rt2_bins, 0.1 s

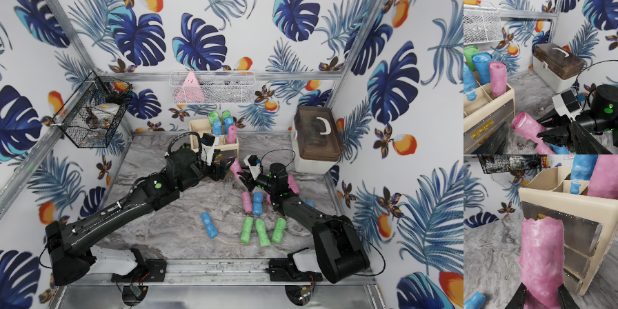R 338 -87 201, 54 82 -18, 82 -56 -9, 27. L 298 -34 357, 70 -67 -25, -66 -74 16, 67. Camera -116 -58 886, 62 0 -78, 0 -100 0

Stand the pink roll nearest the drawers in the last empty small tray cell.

0 131 127 135 137 122 129 255 128 128 128 128 128 128 72
